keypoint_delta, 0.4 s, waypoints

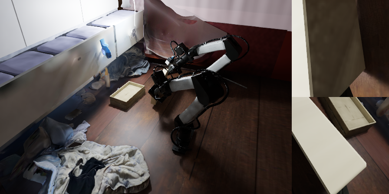R 139 727 1340, -76 60 -27, -50 -27 82, 0. L 49 747 1110, -24 68 69, 72 60 -35, 0. Camera 851, 0 56 83, 100 0 0

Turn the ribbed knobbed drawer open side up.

R508503492462446512466431505 L511502500458458523470448522
